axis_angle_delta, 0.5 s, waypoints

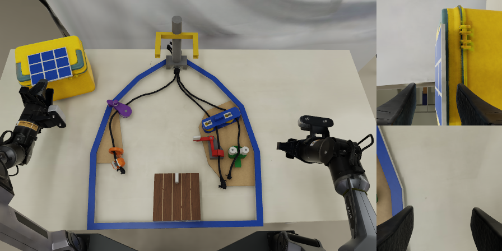R 262 -351 146, 35 -6 -94, -20 -98 -1, 54. L 458 409 167, 99 -11 -7, -7 1 -100, 37. Camera 9 14 857, 42 -5 -90, -2 -100 5

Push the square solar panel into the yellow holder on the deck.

right position: 0.0 0.0 0.0; rotation: 0.99 -0.10 0.08 0.1; gripper: 5.5
left position: 1.4 0.0 -0.4; rotation: -0.27 -0.54 0.80 1.6; gripper: 3.9
